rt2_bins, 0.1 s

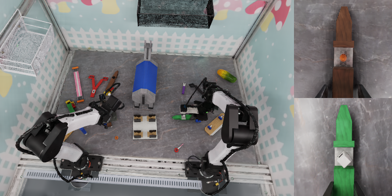R 272 -246 28, -2 37 -93, 100 7 1, 24. L 247 216 20, 39 15 -91, 31 -95 -2, 39. Camera -145 -12 944, 49 2 -87, 6 -100 1

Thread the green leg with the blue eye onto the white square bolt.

0 128 128 126 128 128 128 255 128 128 128 128 128 128 148
